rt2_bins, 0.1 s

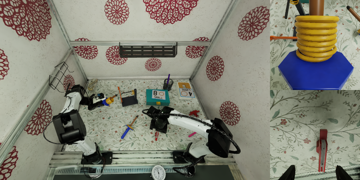R 162 -105 96, 3 3 -100, -28 -96 -3, 61. L 330 295 174, 28 -65 -71, -96 -22 -17, 19. Camera -127 54 885, 64 -1 -77, -1 -100 0

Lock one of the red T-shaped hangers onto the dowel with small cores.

0 128 128 128 128 129 128 86 128 128 128 128 128 128 255
